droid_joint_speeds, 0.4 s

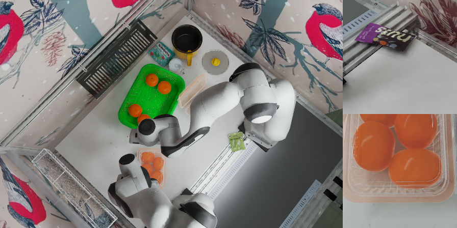R joints 25 23 28 -119 -4 142 -31, 353 170 168, -9 11 -99, 77 64 0, 0. L joints 1 -9 5 -166 30 123 -106, 222 392 134, -50 35 -79, 70 71 -13, 0. Camera 211 190 1523, 12 -14 -98, -74 -67 1

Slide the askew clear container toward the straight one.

[0.00, 0.00, 0.00, 0.00, 0.00, 0.00, 0.00, 1.00, -0.08, 0.01, 0.09, 0.01, 0.01, -0.02, -0.01, 1.00]
